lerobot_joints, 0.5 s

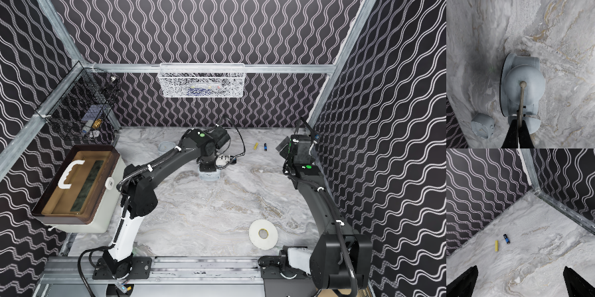R joints 0 72 56 -16 17 36, 390 -359 245, 80 -31 -52, -53 -76 -37, 95. L joints -37 127 124 -74 -11 49, 373 -3 155, 28 0 -96, -96 0 -28, 4. Camera -118 -55 883, 63 -1 -78, -1 -100 1
{"right_j1.pos": -0.2, "right_j2.pos": 72.2, "right_j3.pos": 56.2, "right_j4.pos": -16.3, "right_j5.pos": 17.3, "right_j6.pos": 36.2, "right_grip.pos": 100, "left_j1.pos": -37.4, "left_j2.pos": 127.3, "left_j3.pos": 123.8, "left_j4.pos": -73.8, "left_j5.pos": -10.8, "left_j6.pos": 48.8, "left_grip.pos": 4}

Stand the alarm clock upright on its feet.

{"right_j1.pos": -0.2, "right_j2.pos": 72.2, "right_j3.pos": 56.2, "right_j4.pos": -16.3, "right_j5.pos": 17.3, "right_j6.pos": 36.2, "right_grip.pos": 100, "left_j1.pos": -37.2, "left_j2.pos": 127.7, "left_j3.pos": 124.2, "left_j4.pos": -73.4, "left_j5.pos": -11.7, "left_j6.pos": 49.2, "left_grip.pos": 20}
